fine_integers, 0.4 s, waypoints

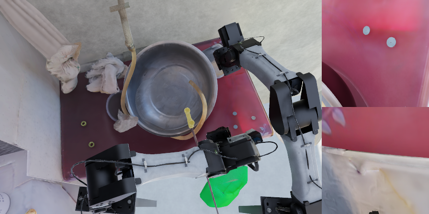R 535 -97 27, 40 19 -90, -80 -40 -44, 0. L 221 -90 81, 65 -16 -75, -74 -36 -57, 46. Camera -5 -1 855, 39 15 -91, 6 -99 -14
53501,-9731,2697,-23253,14378,-3441,0,22082,-8973,8084,-21883,15966,-9600,4581

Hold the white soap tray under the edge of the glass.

46739,-12981,2046,-23915,14587,-2759,0,22109,-8989,8072,-21892,15956,-9592,4484
